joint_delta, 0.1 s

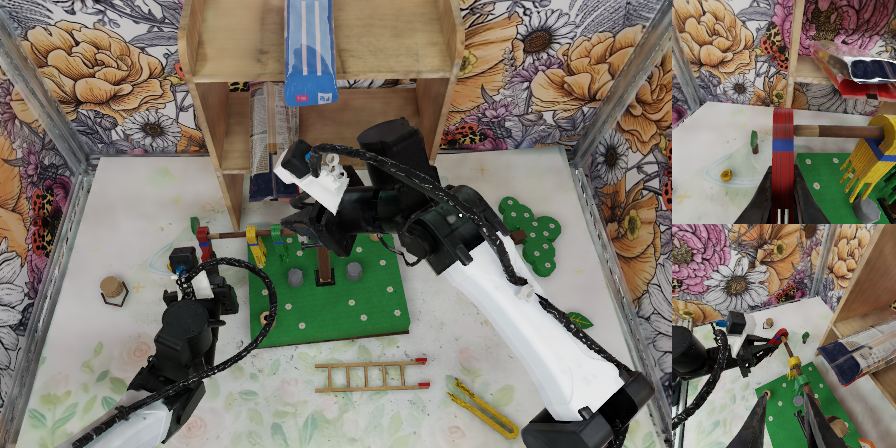R joints 36 109 122 -49 -30 -19, 365 58 355, 29 82 -50, 94 -34 0, 30. L joints -24 77 28 38 -26 -8, 385 211 187, 99 4 -16, 5 -100 7, 14. Camera -8 14 926, 53 -2 -85, -2 -100 1

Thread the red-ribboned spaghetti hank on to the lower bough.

R500500500500500500499 L508490483512501499496
